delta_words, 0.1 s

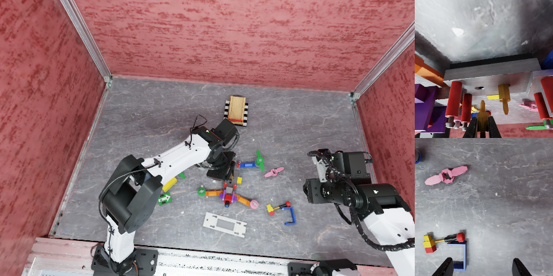R 338 693 192, -2 94 34, 100 0 8, 54. L 86 759 250, 45 87 -20, 40 1 91, 12. Camera 827, 1 88 47, 100 -1 0

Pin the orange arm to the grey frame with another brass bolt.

R right 0 tipaway 0 open 1 L left 1 down 4 tipaway 0 close 12
